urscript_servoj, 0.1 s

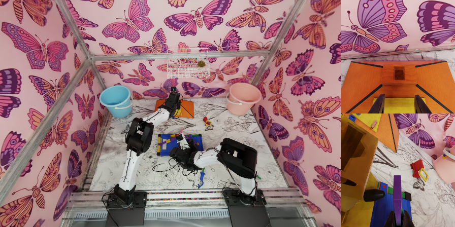R joints 63 113 51 5 70 13, 306 -55 73, 92 -27 -30, -1 -77 64, 8. L joints -30 133 105 -5 -19 -12, 588 44 143, 86 -10 -50, -11 -99 0, 33. Camera -118 65 872, 63 0 -78, -2 -100 -2
servoj([1.0984, 1.9789, 0.8873, 0.0949, 1.2141, 0.2262]) # right
rq_move(232) # right
servoj([-0.5181, 2.3130, 1.8391, -0.0894, -0.3275, -0.2016]) # left
rq_move(164) # left

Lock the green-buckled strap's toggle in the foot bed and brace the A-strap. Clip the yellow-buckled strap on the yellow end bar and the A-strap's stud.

servoj([1.1094, 1.9955, 0.9087, 0.0785, 1.2279, 0.2221]) # right
rq_move(255) # right
